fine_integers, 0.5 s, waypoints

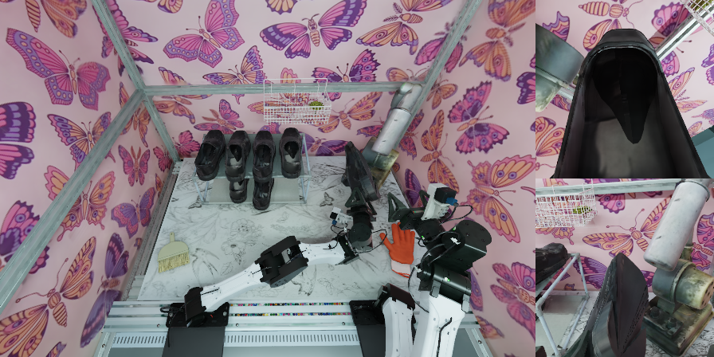R 233 -326 351, 99 10 -4, 9 -99 -3, 92. L 342 -270 204, 97 -16 20, -4 66 75, 69. Camera -127 65 868, 64 0 -77, -1 -100 -1
23295,-32572,35096,-21986,-682,-21150,9213,34217,-27001,20445,6946,12145,5945,6889

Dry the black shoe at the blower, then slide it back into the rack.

23300,-32560,35082,-21983,-682,-21145,9240,33946,-28384,18933,6186,12336,4727,2759
